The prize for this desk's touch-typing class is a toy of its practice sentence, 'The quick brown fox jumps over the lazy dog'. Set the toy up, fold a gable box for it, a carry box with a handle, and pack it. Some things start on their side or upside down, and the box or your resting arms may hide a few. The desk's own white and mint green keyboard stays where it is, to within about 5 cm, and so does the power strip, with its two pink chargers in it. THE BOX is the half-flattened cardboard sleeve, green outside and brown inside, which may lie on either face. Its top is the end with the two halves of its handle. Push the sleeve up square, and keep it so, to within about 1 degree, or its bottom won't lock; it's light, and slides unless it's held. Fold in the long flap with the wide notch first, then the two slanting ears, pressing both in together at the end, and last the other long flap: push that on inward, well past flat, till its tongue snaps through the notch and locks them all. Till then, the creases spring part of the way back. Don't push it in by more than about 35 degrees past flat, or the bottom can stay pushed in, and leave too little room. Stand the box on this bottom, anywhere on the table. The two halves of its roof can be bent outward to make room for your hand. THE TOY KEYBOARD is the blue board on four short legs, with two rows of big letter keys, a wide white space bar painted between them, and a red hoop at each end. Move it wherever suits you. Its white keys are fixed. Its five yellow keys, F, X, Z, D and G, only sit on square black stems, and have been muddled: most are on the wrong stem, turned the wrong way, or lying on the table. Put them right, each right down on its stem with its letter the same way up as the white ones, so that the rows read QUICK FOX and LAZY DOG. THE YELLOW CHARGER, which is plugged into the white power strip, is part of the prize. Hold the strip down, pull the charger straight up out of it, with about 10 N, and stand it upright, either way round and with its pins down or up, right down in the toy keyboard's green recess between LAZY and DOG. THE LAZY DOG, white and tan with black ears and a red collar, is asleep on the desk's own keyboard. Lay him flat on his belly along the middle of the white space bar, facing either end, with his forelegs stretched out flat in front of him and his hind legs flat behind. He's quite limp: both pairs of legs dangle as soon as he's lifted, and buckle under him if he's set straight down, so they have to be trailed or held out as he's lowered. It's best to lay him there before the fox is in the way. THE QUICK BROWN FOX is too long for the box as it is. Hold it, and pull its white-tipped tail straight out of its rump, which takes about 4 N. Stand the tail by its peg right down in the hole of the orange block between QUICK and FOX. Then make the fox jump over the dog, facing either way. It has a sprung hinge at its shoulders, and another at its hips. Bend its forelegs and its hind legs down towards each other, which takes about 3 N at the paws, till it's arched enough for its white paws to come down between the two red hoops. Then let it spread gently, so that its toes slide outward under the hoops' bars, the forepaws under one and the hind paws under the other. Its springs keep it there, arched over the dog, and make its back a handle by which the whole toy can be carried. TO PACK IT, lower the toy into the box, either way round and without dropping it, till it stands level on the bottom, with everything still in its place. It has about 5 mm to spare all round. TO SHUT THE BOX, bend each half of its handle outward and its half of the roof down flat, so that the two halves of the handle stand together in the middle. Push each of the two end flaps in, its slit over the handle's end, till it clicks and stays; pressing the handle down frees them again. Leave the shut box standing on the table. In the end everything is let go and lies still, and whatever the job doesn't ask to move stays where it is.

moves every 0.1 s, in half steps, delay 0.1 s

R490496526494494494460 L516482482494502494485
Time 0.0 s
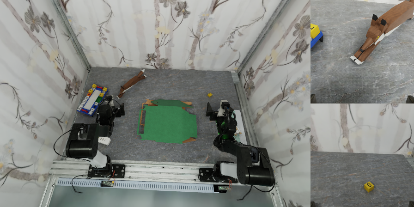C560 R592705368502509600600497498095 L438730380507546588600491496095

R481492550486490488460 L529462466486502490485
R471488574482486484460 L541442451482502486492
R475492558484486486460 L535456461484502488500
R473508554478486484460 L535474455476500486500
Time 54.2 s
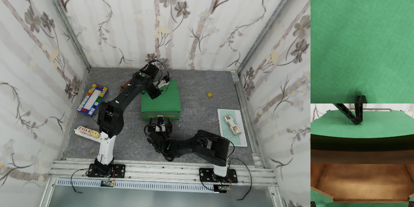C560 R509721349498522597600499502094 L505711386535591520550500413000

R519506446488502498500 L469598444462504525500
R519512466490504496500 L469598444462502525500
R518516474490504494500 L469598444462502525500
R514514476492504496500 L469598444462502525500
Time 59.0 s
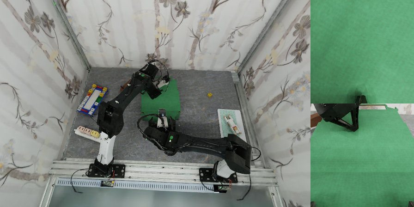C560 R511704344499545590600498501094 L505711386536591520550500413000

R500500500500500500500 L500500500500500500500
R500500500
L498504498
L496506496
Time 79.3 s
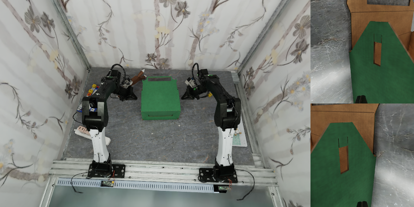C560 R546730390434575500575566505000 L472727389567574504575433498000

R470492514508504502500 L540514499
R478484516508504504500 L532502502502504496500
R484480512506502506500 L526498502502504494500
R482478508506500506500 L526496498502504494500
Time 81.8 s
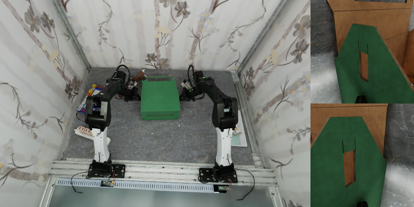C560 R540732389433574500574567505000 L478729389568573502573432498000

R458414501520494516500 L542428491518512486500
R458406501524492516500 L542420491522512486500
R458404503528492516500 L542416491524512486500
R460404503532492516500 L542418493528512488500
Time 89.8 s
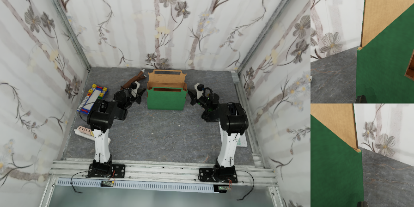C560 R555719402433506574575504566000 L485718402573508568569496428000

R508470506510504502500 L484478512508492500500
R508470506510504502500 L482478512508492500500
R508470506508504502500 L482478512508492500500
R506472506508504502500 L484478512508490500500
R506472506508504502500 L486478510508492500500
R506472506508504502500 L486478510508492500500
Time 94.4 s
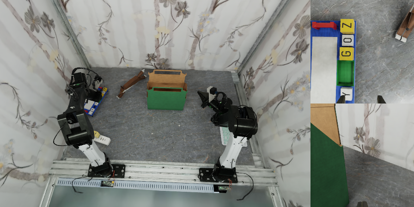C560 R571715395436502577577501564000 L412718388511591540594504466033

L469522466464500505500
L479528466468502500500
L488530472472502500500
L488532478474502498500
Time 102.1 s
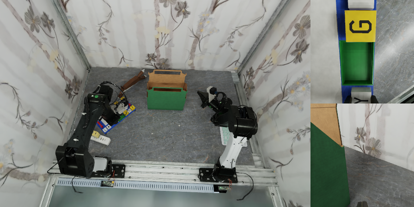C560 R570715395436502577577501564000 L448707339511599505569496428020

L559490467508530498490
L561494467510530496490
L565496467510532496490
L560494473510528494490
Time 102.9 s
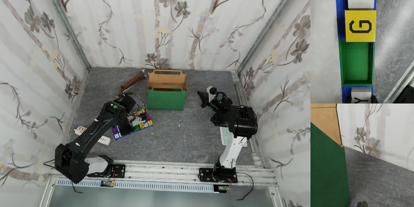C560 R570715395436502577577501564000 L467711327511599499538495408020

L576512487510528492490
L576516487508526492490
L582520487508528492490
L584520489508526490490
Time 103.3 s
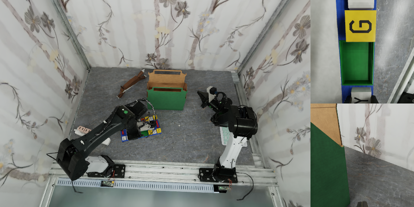C560 R570715395436502577577501564000 L477714322511599497521495402020

L580518493508522490490
L584522493508520490490
L586526495508518488490
L582524495508518488490
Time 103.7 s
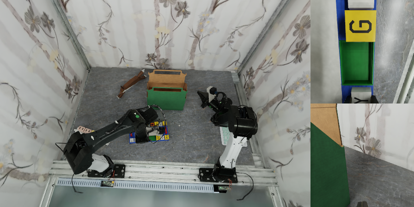C560 R570715395436502577577501564000 L488720319510599495508494400020

L580528501508514488490
L574528503508512488490
L570526505508510488490
L560516507508508486490
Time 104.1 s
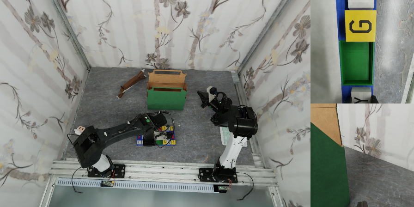C560 R570715395436502577577501564000 L497727317509599494500494400020

L546512509508504486490
L534512509508502486490
L526514508508500488490
L522514506506502490490
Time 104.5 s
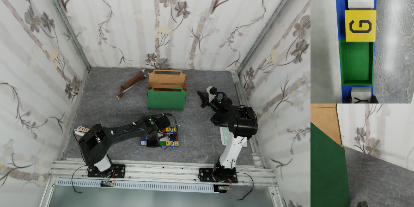C560 R570715395436502577577501564000 L500732317511599495498495400020

L524508506506502490490
L522510504504502492490
L518512502504502494490
L514514502504502496490
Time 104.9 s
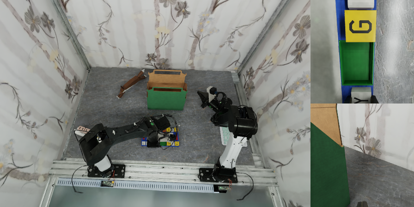C560 R570715395436502577577501564000 L502734318513599496498497400020

L510512500
L508510498
L508508498
L508506498
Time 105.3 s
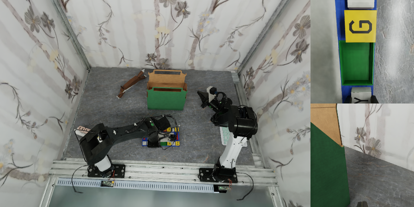C560 R570715395436502577577501564000 L502735318514599497497498400020

L506506498
L506506498
L506506498
L508506498
L506506498
L506506498
L506506498
R488502472498496500538 L504504496
R473504446496492502538 L504504494
R463502425494490502525 L502502494
R469492444500490502500 L502502494
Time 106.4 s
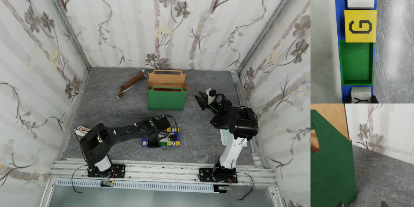C560 R568717390435504576576505565038 L503735318514599497497498400020

R471486444498492504500 L502502494500502498514
R471488438494492506500 L502502494500502498514
R463494423486490506500 L502502494500502498513
R471492444490492506500 L504498496
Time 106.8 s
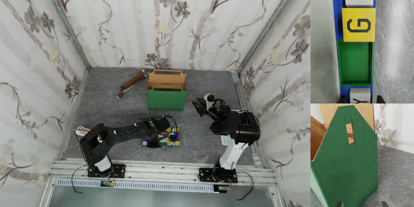C560 R563716379431507572573509568038 L502736318514599497497498400033

R471496446482494506500 L504496496
R471508440470496508500 L504496496
R471512440466496509500 L504496496
R475514448466500507500 L504466496
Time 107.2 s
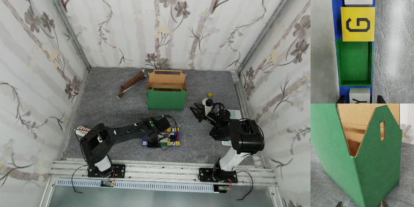C560 R557714368427510568569516571038 L502736318514599497497497400033

R483522458462502507500 L504436496
R483528454458504505500 L504408498
R490528468464504505500 L506410500
R485530460456506503500 L502434496
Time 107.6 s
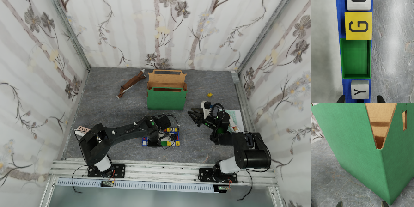C560 R553713360426516565567527569038 L503730318514599497497498400033

R483534452448506501500 L494464490
R481532446444508499500 L472472512498490502500
R485534448444508497500 L461466541500478498500
R491544458444510495500 L455460555502472496500
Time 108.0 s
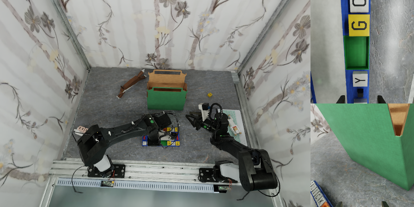C560 R549712353426526562567539563038 L502727318513599497498497400033

R491540464446512493500 L449454567502468494500
R489526466450512493500 L449454565502468496500
R492516472458512493500 L455456561502470496500
R494514472460514491500 L455454561504470494500
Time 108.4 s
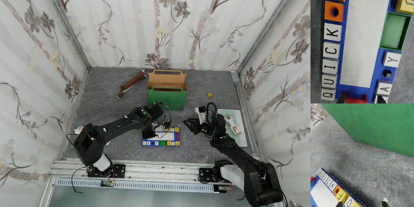C560 R547717345429542556570551550038 L494724329513599499516497401033

R496514472458514489500 L451456563504470494500
R494510472462514487500 L453456561504470496500
R494508470460516483500 L471460540504482496500
R491510464456516479500 L488468518502492496500
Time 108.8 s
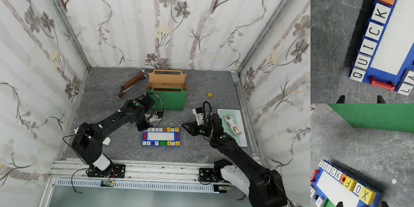C560 R544718340433555549574556538038 L486721339513599502532498405033

R493510460452520475500 L496478504
R495510458452522471500 L498480500
R499516456453524465500 L502480502
R501520456453524461500 L502478502
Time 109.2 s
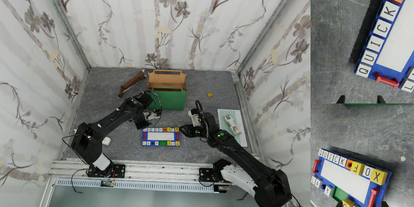C560 R540717333441571539581554524038 L485720340513599502534498406033

R505520458457524457500 L502480502
R507518460461524453500 L502478502
R507516460467524449500 L504478504
R509514460473522446500 L502478504
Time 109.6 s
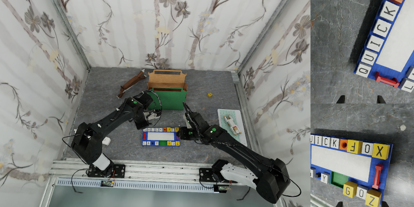C560 R536718325458587526591541510038 L485720340513599502534498406033

R511512464481520444500 L504478504
R516510470487516446500 L502480504
R518508480491514454500 L502480504
R522512488495512462500 L502480504
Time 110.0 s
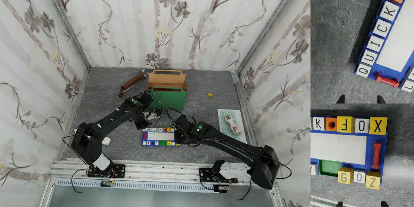C560 R534719318480596518598519503038 L485720340513599502534498406033

R522514496498512470500 L502480504
R518516498500508474500 L502480502
R512516500500506478500 L502482502
R506514502500504480500 L502486502
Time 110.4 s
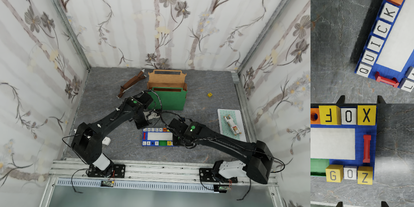C560 R535721316492598516600508500038 L485719340513599503534498406033

R504512502500504480500 L500486500
R504508504502504484500 L502486500
R506502506502504488500 L502488502
R508500508502502490500 L502488502
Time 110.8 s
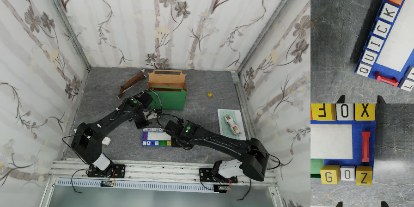C560 R535723315498599515600503499038 L485719340513599503534498406033

R508500508502502490500 L502488502
R508500508502502490500 L502488502
R508500508502502490500 L502488502
R508500508502502490500 L502490500
R508500508502502490500 L500492500
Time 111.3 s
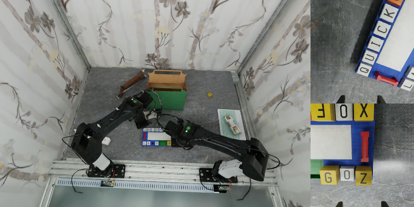C560 R535723315498599516600502499038 L485718340513599503534498406033

R508500508500500490500 L500494498
R508500506500500490500 L500494498
R506500506500500492500 L502494498
R506500506500500492500 L502494498
R506500508502500492500 L502496498
R506500508502500492500
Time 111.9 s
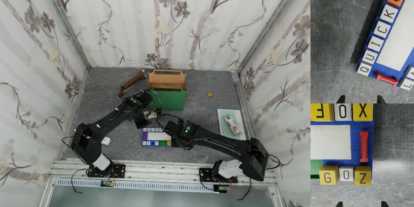C560 R535723315498599516600502498038 L485718340514599503534498406033

R506500508500500492500
R506500506500500492500
R506500506502500492500
R506500506502500492500
R506500508500502492500
R506500508500500492500
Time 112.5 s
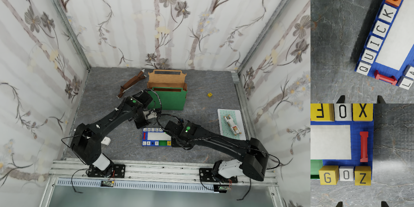C560 R535723315498599516600502498038 L485718340514599503534498406033

R506500506500500492500
R506500506502500492500
R506500506502500492500
R506500508500500492500
R506500508500500492500
R504516512502500492500
R502532514502500492500
R502534514500500492500
R506542514500500490500
R506540514500500492500
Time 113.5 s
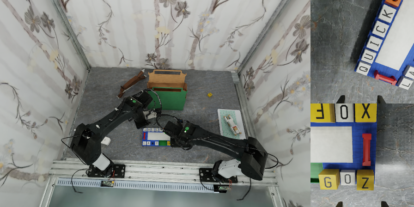C560 R534726315498599516600502498038 L485718340514599503534498406033

R508542514500500492500
R508532514500500492500
R508528512502500492500
R508528512502500492500
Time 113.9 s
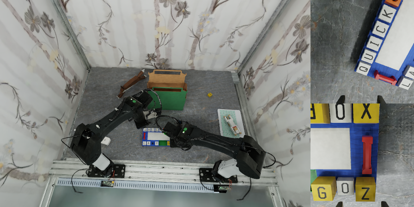C560 R534730316499599515600501498038 L485718340514599503534498406033

R512532510500500492500
R512532510500500490500
R512528510500500490500
R512522510500500490500
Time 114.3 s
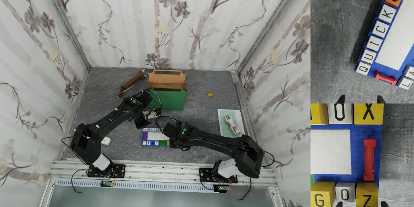C560 R534732316498599516600502499038 L485718340514599503534498406033

R512516510500500490500
R514514508500500490500
R516514508500500490500
R516512506500500490462
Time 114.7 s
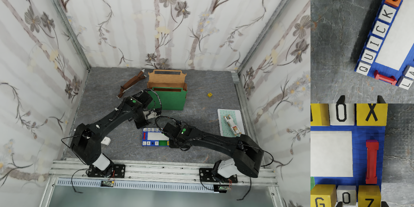C560 R533733316498599516600502499038 L485718340514599503534498406033

R516508506500500490462
R512508506500500492480
R512508506500500492480
R512508506500500492480
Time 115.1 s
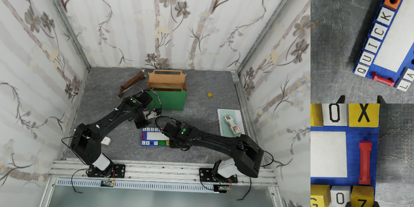C560 R534733316499599516600501499021 L485718340514599503534498406033

R512508506500500492490
R512508506500500492490
R512508508500500492490
R510508508500502492490
R510506506500502494490
R510476506500502494490 L478500512500490500500
R510448506500502494490 L456500525500482502500
